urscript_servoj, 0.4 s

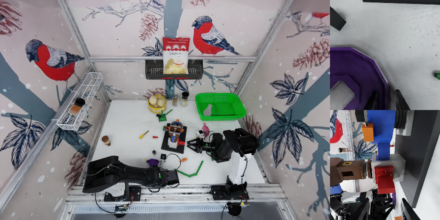R joints 10 116 21 75 -67 71, 274 -99 64, 20 97 -12, -2 -12 -99, 45. L joints -81 83 35 -31 -28 -69, 115 83 21, 49 -9 -87, -18 -98 0, 25. Camera -127 74 901, 65 -1 -76, -1 -100 1
servoj([0.1695, 2.0222, 0.3707, 1.3151, -1.1756, 1.2447]) # right
rq_move(131) # right
servoj([-1.4159, 1.4519, 0.6129, -0.5464, -0.4923, -1.1975]) # left
rq_move(187) # left

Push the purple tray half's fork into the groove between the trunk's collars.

rq_move(130) # right
servoj([-1.4159, 1.4519, 0.6126, -0.5446, -0.4912, -1.1959]) # left
rq_move(255) # left
